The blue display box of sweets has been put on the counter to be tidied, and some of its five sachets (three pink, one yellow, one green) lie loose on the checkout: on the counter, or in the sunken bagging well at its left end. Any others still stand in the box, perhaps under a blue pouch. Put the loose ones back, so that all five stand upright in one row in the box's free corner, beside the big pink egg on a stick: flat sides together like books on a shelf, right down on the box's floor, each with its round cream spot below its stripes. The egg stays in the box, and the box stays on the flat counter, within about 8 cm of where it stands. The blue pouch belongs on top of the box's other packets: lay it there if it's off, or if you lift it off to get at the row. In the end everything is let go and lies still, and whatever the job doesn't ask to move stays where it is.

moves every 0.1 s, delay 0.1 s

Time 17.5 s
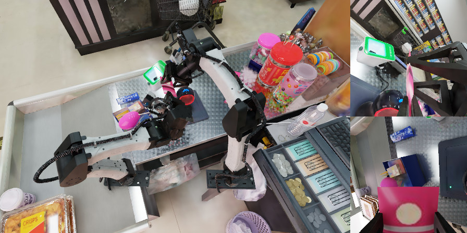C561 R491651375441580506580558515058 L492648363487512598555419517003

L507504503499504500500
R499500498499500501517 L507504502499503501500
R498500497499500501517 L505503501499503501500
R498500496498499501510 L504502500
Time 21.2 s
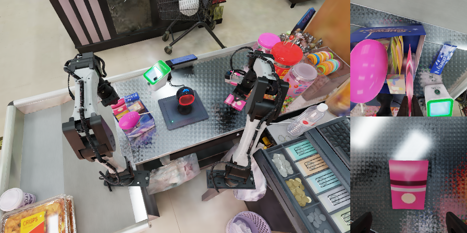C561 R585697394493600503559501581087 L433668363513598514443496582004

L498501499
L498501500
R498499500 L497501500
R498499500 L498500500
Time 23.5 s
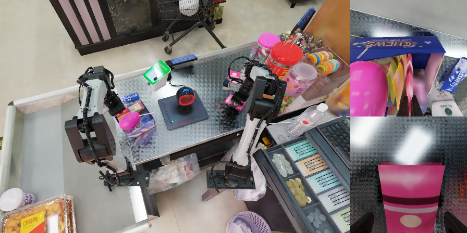C561 R585711393493600502559502580083 L435685361511599512444496583004

R500508504 L501517501500500496500
R500506504 L502515500499500496500
R500505503 L502514500499500497500
R500505503 L502513500499501497500
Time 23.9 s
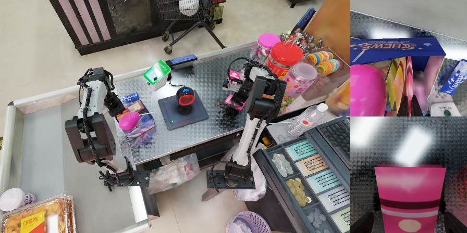C561 R585711393493600503559502580083 L435687361511599512443497582004

R499505502 L502510501500501497500
R499504502 L503508500500501497500
R499504502 L503507500500501497500
R500502502 L502506500
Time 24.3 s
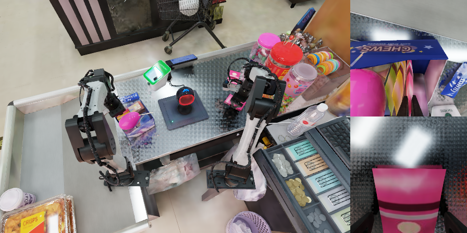C561 R585712393493600503559502580083 L435688361512599512443497582004

R500501502 L502505500
R500501502 L503504500
R499501502 L503503500
R499501502 L503502500
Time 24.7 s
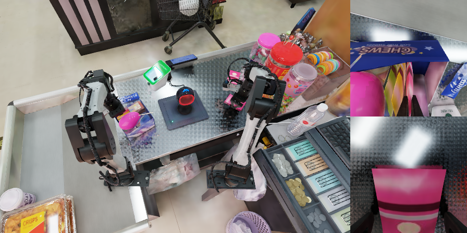C561 R585712393493600503559502580083 L434689361512598512443497582004

R499501501 L503502500
L503502500
L503502500
L503502500
L503502500
L503502500
L503502500
L503502500
R500501501500500501469 L503502500499500499511
R500501501500500501469 L503502500499500499511
R498501498499500501485 L502501500500500499506
R498501497499500501495 L500495499
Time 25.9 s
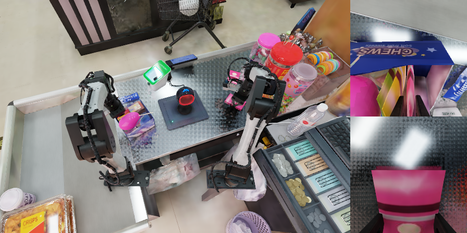C561 R585712394494600504559501581058 L435691362514598510444500583014

R498501497499500501495 L499493500
R499501497499500501495 L499493500
R498489497499500501505 L499488497504500502500
R498477497 L500483494506500502500
R488458494500496503500 L500472494511500503500
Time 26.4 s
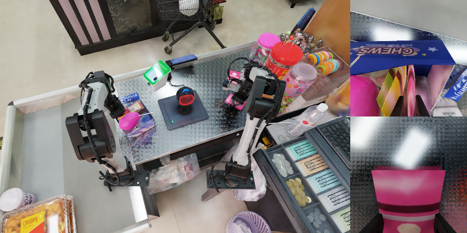C561 R585712394493600504559501581058 L435689362514598513444497582014

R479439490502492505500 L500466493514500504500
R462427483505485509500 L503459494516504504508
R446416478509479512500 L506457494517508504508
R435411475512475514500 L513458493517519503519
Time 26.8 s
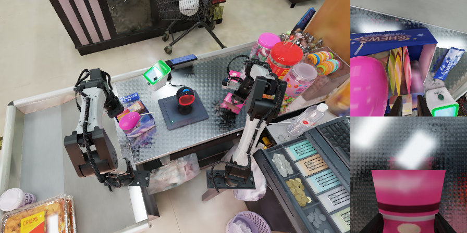C561 R576698392485599506548503587058 L436676360510594531447478582025

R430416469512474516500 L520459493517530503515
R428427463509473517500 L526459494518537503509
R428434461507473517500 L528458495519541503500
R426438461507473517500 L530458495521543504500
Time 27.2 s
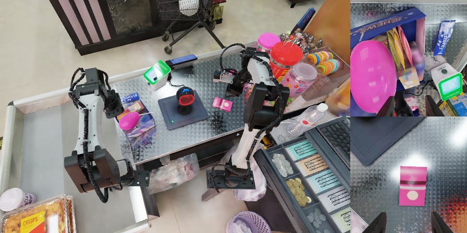C561 R558681387470595510527498596053 L442668358519590540471466590037

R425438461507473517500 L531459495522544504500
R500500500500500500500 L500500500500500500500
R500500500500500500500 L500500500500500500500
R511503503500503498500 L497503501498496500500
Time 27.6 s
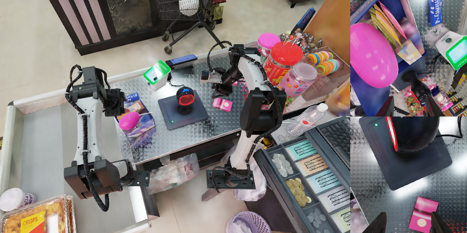C561 R547677383460592506513500599053 L447663356528586542490459591037

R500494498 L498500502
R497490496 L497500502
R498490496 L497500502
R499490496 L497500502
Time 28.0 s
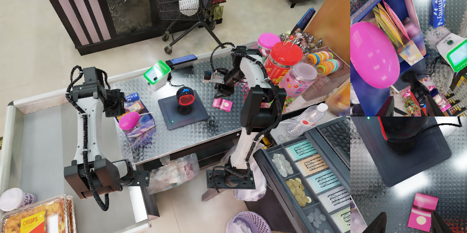C561 R547678383460592505513500599053 L447663356528586542490459591037

R499490496 L496500502
R500490496 L497500502
R500490496 L498499502
R501490496 L498500502
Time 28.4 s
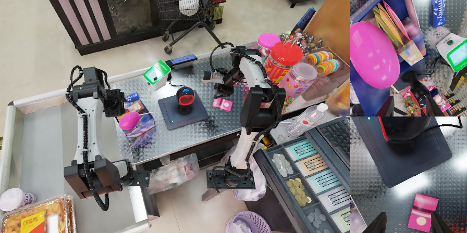C561 R546678383461592505513500599053 L447663356528586542490459591037

R501491497 L497499502
R501494497 L497499502
R501499497 L498499502
R500501498 L499499502
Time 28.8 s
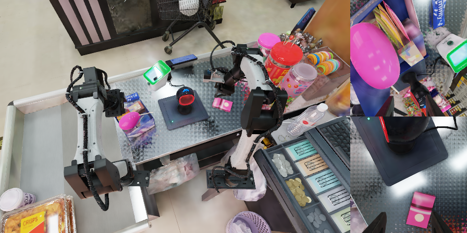C561 R547675383461592508513497599053 L447663356527587542490459591037

R500501498 L499499502
L499498502
L500498502
L500498502
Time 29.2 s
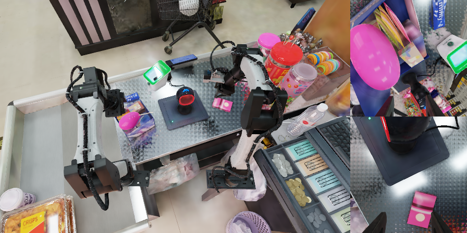C561 R547675383462592507513498599053 L447664356527587541490460591037

L500498502
L500498502
R506506503499503497515 L500498501
R513512505498505494516 L500498501
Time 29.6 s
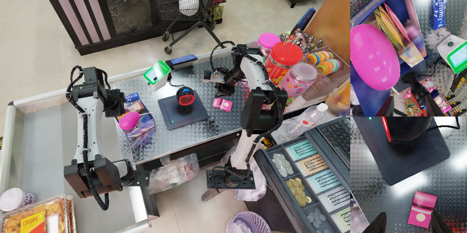C561 R547675382462592507513498599059 L447664356527587541490460591037

R527525511496510488528 L500498501
R538538516494515483520 L500498501
R546548521493517480510 L500498501
R550555524492519479500 L500498501
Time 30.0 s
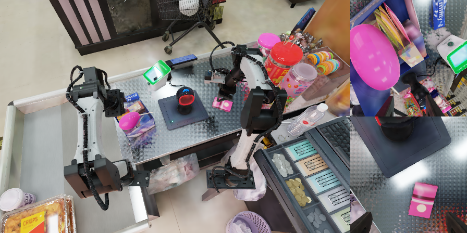C561 R555683385477597505524501597087 L446663356527587542490460591037

R544547521494516482500 L500498501
R536536519497513485500
R524522516500508490500
R517515514501506494500
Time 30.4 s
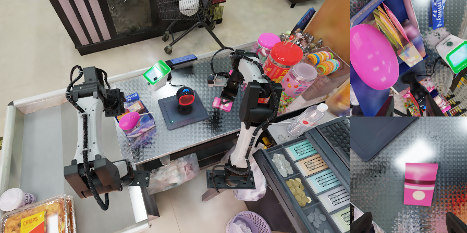C561 R563691387490600501533502594087 L446663357526587542490459591037

R512512512501504496500
R510511511501503497500
R509511511502502498500
R508511511502502498500
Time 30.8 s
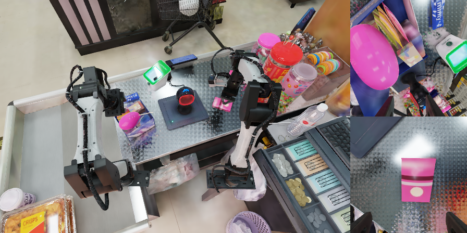C561 R564691388492600501535501594087 L446663357526587542490459591037

R507509510
R505506507
R502502504
R501499503
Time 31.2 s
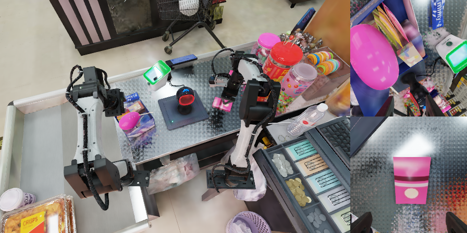C561 R566694390494600503537500593087 L446663357526587542490459591037

R500498501
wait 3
R500508500
R500517500499500501500
R501532500
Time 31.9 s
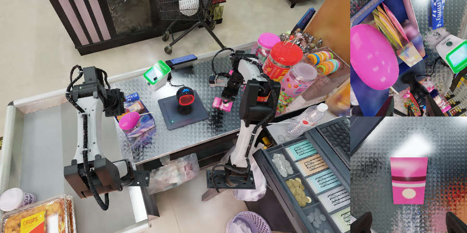C561 R566694391494600505537498593087 L446663357526587542490459591037

R501547498496500502500
R500551495495500502495
R499545496496499502495
R498531497498499502495
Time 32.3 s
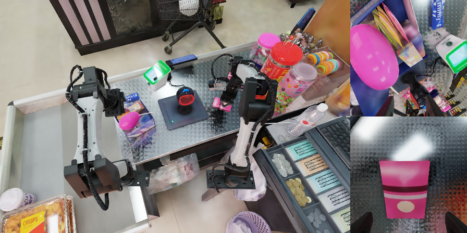C561 R567707391494600501538501593083 L446663357526587542490459591037

R497523497
R497517495
R496514492498499502500
R496512491497499502500
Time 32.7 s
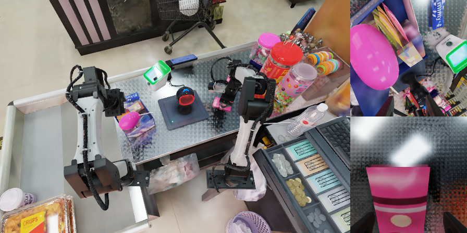C561 R567710393494600504538499593081 L446663357526587542490459591037

R496511491497499502500
R496510490497499502500
R496510490496499502500
R496509490496499502500
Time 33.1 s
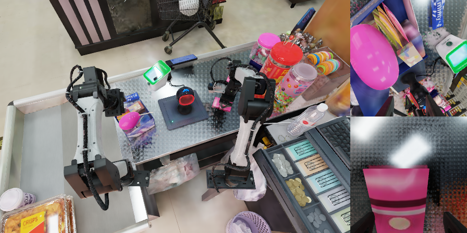C561 R567711393494600504538499593081 L446663357526587542490459591037

R496507492497499502500
R496506492497499502500
R497506492497499502500
R497502497
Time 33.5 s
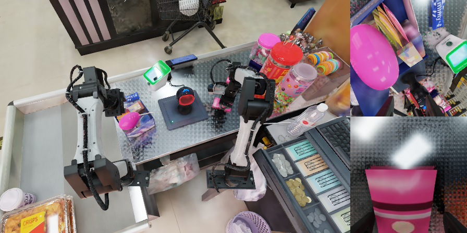C561 R567712391493600501538501593081 L446663357526587542490459591037

R498500500
R498500500
R498500500
R498500500
R498500500
R498500500
R498500500
R498500500
R498500500
R498500500
R498500500500499502471
R498500500500499502471
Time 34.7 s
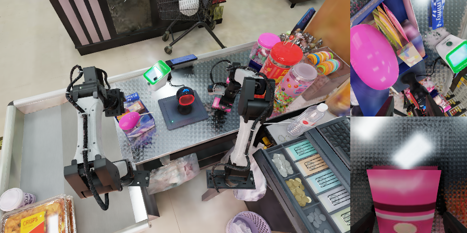C561 R567712391493600502538501593062 L446663357526587542490459591037

R497500499499499501486
R497500498499499501495
R498500498499499501495
R498500498499499501495
R498487498499499501505 L501498500501503501500
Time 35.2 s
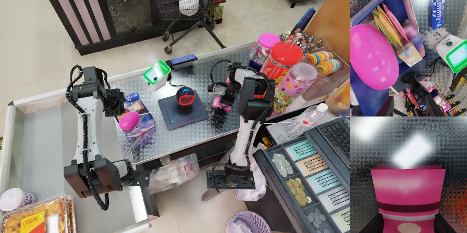C561 R567712391493600502537501593058 L446663357526587542490459591037

R498475499 L502495500502505501500
R491453495501497505500 L505490499504511502500
R486433496505494509500 L508486497505515503500
R475416492512488516500 L512483494506521504500
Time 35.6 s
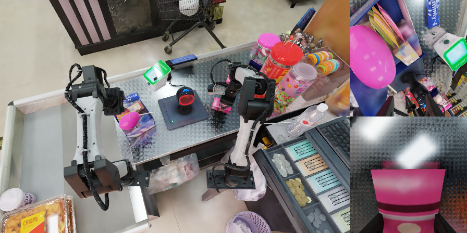C561 R565709388488599496535508593058 L446660358526585545496454589037

R465401488517483521500 L518482490506525504500
R456397484520480524500 L523482487506529504500
R450401482520478525500 L527483485506531504500
R442411478518476525500 L529483484507532504500
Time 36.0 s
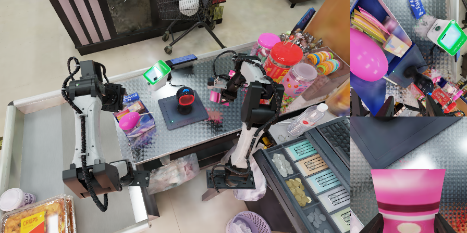C561 R554685383465594503518503598058 L450652358529583547520446582037

R437416476517475525500 L530484483507532503500
R428422474516474524500 L530484482508532503500
R423425474516473523500 L530483482508531503500
R419434474514473522500 L530483482508531503500
